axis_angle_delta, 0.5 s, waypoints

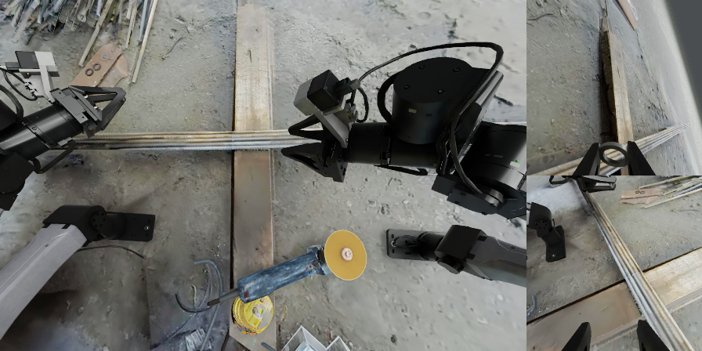R 179 -34 225, 15 86 -49, 94 -28 -19, 40. L 270 315 183, 74 -55 -39, -2 -60 80, 24. Camera 61 0 564, 17 3 -99, 6 -100 -3

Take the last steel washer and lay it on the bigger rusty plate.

right position: -1.0 -9.1 -1.0; rotation: -0.86 0.08 -0.50 22.8; gripper: 4.0
left position: 3.3 7.6 -3.4; rotation: 0.95 0.28 0.14 24.5; gripper: 1.4
